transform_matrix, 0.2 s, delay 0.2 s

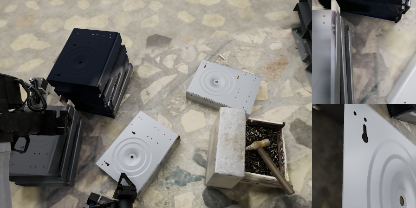R 146 190 62, 86 29 -42, 51 -38 77, 50. L 271 353 304, 46 0 -89, -1 -100 0, 92. Camera 21 -2 862, 48 9 -87, 5 -100 -8
right matrix: -0.067 0.508 0.858 0.146 0.880 -0.376 0.291 0.190 0.471 0.775 -0.422 0.062; gripper: 0.050
left matrix: 0.888 -0.007 0.460 0.271 -0.007 -1.000 -0.002 0.353 0.460 -0.001 -0.888 0.304; gripper: 0.092

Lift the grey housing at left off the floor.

right matrix: -0.061 0.533 0.844 0.160 0.892 -0.351 0.286 0.189 0.449 0.770 -0.454 0.049
left matrix: 0.888 -0.007 0.460 0.271 -0.007 -1.000 -0.002 0.353 0.460 -0.001 -0.888 0.305
